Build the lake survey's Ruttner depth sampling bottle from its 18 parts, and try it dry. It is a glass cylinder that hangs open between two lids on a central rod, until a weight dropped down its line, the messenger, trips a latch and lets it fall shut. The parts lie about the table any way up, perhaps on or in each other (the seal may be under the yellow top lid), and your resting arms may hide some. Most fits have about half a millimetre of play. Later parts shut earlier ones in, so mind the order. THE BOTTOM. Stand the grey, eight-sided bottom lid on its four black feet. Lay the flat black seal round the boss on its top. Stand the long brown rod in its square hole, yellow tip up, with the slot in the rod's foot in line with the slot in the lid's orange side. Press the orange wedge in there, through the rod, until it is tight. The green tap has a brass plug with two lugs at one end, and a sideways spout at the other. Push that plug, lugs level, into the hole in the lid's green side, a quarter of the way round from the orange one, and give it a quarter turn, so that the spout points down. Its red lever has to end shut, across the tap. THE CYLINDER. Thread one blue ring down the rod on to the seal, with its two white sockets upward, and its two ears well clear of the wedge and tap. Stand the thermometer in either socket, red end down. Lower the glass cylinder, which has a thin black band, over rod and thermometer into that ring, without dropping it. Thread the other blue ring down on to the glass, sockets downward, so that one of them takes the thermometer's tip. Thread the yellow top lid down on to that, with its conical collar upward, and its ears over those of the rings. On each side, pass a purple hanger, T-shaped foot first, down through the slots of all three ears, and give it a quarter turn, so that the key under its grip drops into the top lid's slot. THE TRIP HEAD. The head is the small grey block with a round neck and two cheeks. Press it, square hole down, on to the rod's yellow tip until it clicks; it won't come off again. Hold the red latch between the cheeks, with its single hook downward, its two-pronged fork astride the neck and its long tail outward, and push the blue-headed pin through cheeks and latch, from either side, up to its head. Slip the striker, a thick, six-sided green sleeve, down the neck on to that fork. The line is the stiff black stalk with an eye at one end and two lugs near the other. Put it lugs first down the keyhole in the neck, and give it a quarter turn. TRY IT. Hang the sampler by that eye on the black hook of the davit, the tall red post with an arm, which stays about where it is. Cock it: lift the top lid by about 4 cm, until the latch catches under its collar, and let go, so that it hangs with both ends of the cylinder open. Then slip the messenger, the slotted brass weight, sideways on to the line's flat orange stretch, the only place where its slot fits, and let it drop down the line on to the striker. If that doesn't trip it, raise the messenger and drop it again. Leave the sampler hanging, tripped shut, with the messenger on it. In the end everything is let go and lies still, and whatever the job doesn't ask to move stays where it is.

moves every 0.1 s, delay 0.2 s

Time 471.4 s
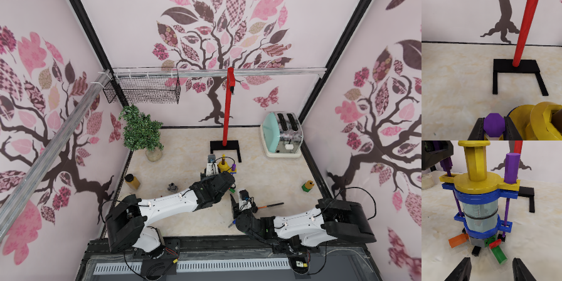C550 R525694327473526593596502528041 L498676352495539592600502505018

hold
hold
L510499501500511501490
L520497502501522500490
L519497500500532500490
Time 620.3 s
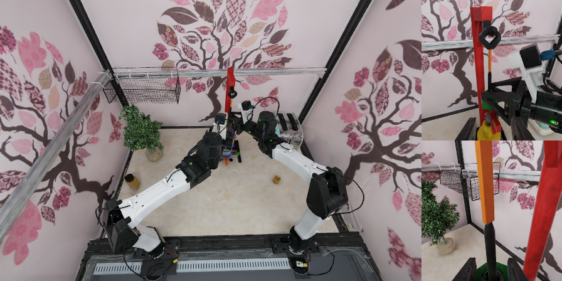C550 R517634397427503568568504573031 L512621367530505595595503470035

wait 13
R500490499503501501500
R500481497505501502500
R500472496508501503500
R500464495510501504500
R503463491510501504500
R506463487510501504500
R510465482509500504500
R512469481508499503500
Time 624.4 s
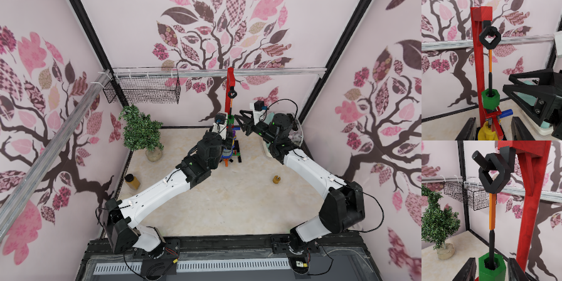C550 R526624389428495570570500572031 L512621367530505595595503470035

hold
hold
hold
hold
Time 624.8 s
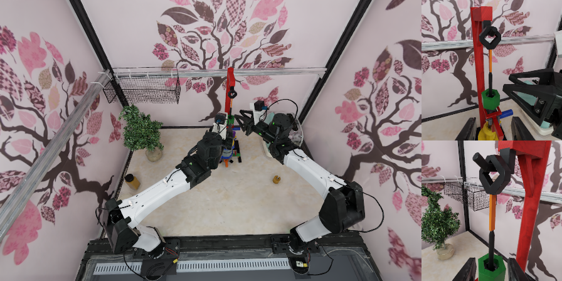C550 R526624389428495570570500572031 L512621367530505595595503470035

hold
hold
hold
hold
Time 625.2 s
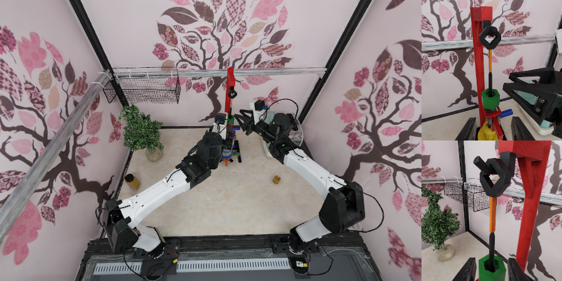C550 R526623389428494569570500572031 L512621367530505595595503470035

R499502500
R499502500
R500502501
hold
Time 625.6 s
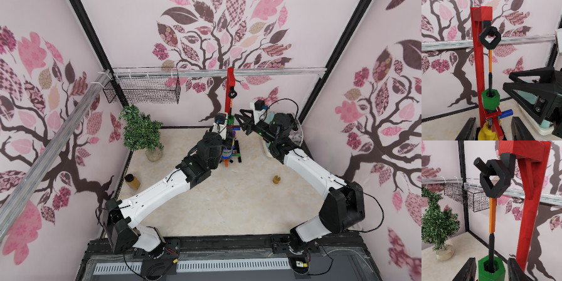C550 R526623389428494569570500572031 L512621367530505595595503470035

R500502500
R499502500
hold
hold
hold
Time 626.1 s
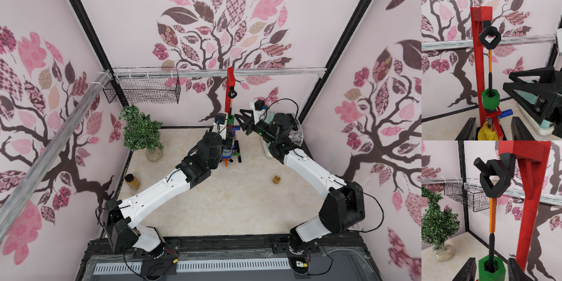C550 R526623389428494569570500572031 L512621367530505595595503470035

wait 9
R510517498486507503500 L508511505501509502500
R521533495473515507500 L517522509501519504500
R528548487465521509519 L512546516499523507506
R531554480464524510519 L503563522497524509506
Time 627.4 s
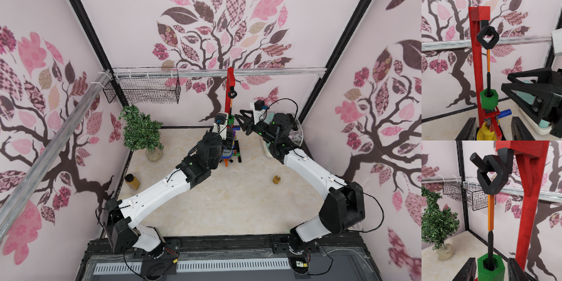C550 R527625389430497572571504570031 L513622368534506594594503466035

R531563481465526509510 L497571518496524509500
R531571485465528507500 L495568512496525507500
R531582486465532504500 L494565507497524504500
R532586484467535502500 L491564506497522503500
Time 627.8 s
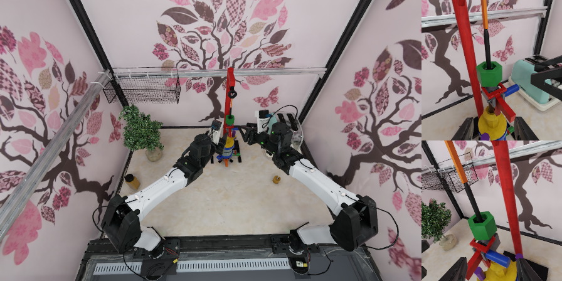C550 R535642381448522583584531545049 L508646375550518585585509448040

R536584477471538499500 L493559507497518502500
R541579473476540496500 L497553508497514501500
R545571469483542493500 L502539506498510500500
R548564467488543490500 L502530505498507500500
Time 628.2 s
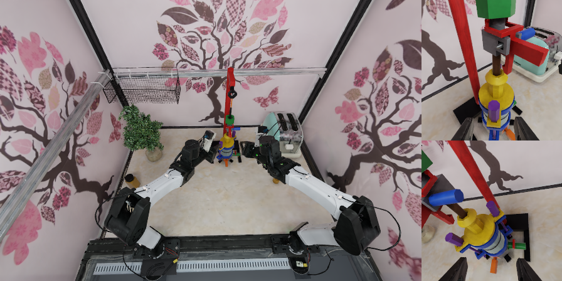C550 R539665376471547583592537511049 L503666378560526575577507436040

R553560468493544488500 L502516503500505500500
R557558470497544486500 L501507502502503500500
R561556472504543483500 L500504501
R563550473510541481500 L500505501
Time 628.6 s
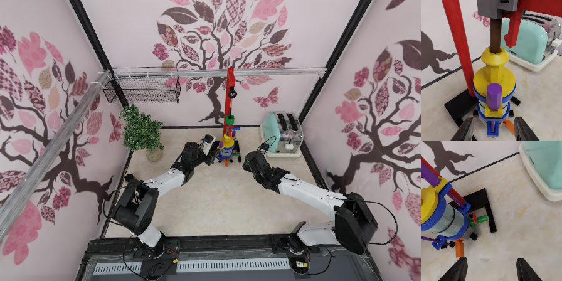C550 R549684366506560580592527473049 L503675379565529571573505431040

R559539480517535479500 L499506501
R554530487523528478500 L499506501
R551523491521520479500 L499506501
R549519491518515481500 L499504501
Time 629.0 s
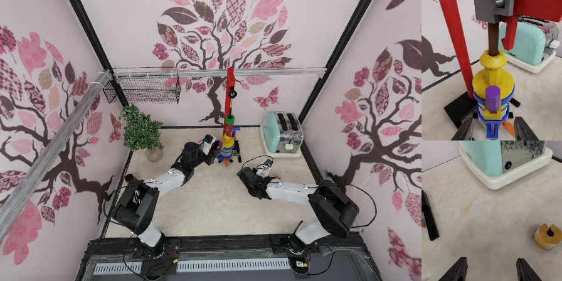C550 R566704358548549573580509441049 L503675379566527570572506431040

R543511491513511485500 L499502500
R539507491508510487500
R526500494506507491500
R516497496504505494500
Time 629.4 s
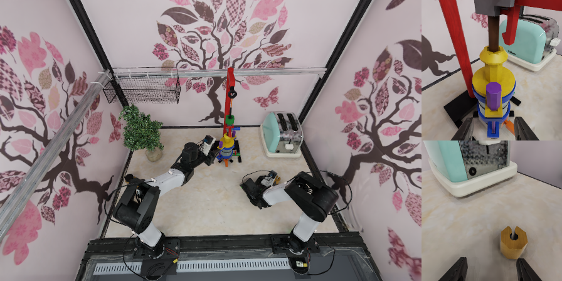C550 R578713355561534572576503435049 L503676379566528570571507430040

R510496496503503495500
R510497495502503495500
R511498494501503495500
R511499493500503495500
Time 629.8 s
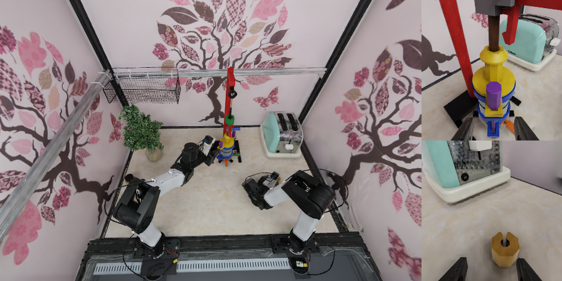C550 R580712356563530572574505433049 L503676379566528570571507430040

R510500494499503495500
R507500496499502497500
R504501497
R503501498
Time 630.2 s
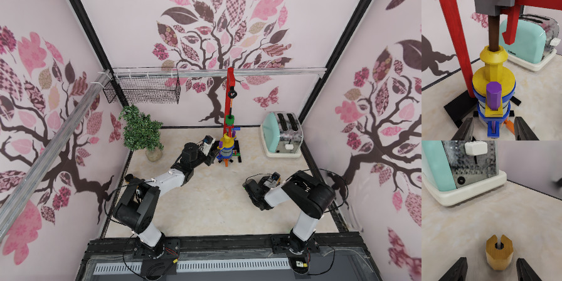C550 R582712355565527571573503432049 L503676379566528570571507430040

hold
hold
hold
hold
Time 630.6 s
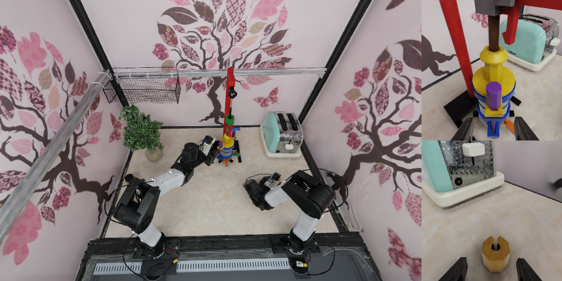C550 R583712354566527570572502431049 L503676379566528570571507430040

hold
L503501504
L507502508501499499500
L511506513
L515506516
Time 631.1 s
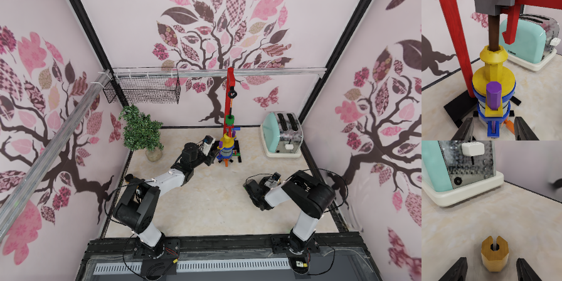C550 R583712354566527570572502431049 L503676379566528570571507430040

L516500517502500498500
L517495516503500498500
L515492513503500497500
L513493510503500498500
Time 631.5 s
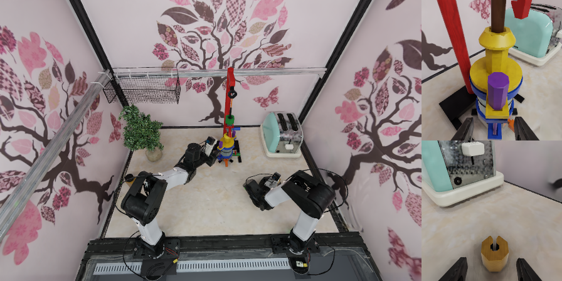C550 R583712354566527570572502431049 L506683383565531569571506430040

L510492507503500498500
L508490506503499498500
L507488505503499498500
L507488504503499498500
